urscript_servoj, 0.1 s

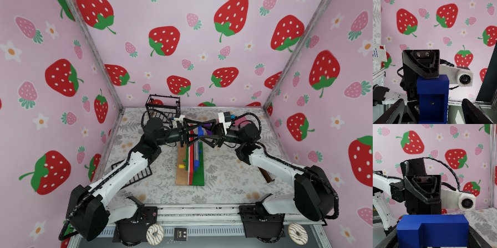R joints 29 79 46 54 -55 26, 256 -4 366, 7 98 21, 99 -4 -15, 72. L joints -32 70 54 17 46 -98, 255 5 370, 21 -98 1, 14 5 99, 70. Camera -117 65 878, 62 -1 -78, -1 -100 0
servoj([0.5121, 1.3737, 0.7985, 0.9367, -0.9512, 0.4496]) # right
rq_move(55) # right
servoj([-0.5537, 1.2195, 0.9353, 0.3014, 0.7986, -1.7188]) # left
rq_move(62) # left

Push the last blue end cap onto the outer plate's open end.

rq_move(169) # right
servoj([-0.5374, 1.2039, 0.9203, 0.2991, 0.8129, -1.7190]) # left
rq_move(61) # left
